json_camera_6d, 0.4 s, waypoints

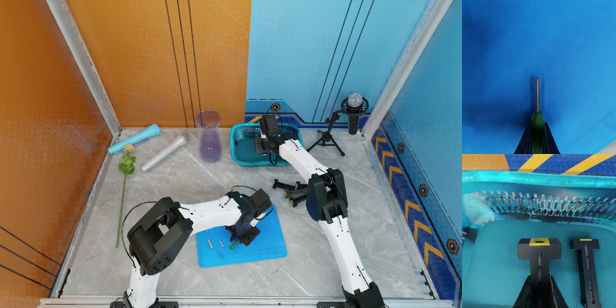R 138 -38 1128, -8 -1 100, 99 -7 8, 16. L 40 280 912, 7 56 82, 71 55 -44, 11. Camera 900, 1 -64 -77
{"right": {"position": [0.138, -0.038, 1.128], "rotation": [-0.071, -0.997, -0.012, 0.994, -0.071, 0.080], "gripper": 0.016}, "left": {"position": [0.040, 0.280, 0.912], "rotation": [0.697, -0.619, 0.362, 0.713, 0.547, -0.438], "gripper": 0.011}}

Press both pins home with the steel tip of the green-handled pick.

{"right": {"position": [0.148, -0.025, 1.148], "rotation": [-0.075, -0.997, 0.011, 0.995, -0.074, 0.063], "gripper": 0.000}, "left": {"position": [0.044, 0.281, 0.913], "rotation": [0.701, -0.621, 0.351, 0.708, 0.546, -0.448], "gripper": 0.000}}
